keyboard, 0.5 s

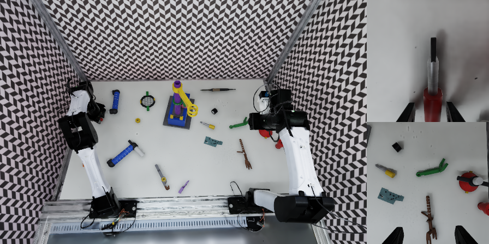R 324 698 400, -2 88 47, 100 0 5, 59. L -441 930 537, 1 100 0, 32 0 95, 37. Camera 943, 2 87 49, 100 -2 0

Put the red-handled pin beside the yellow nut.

L> r1 x37
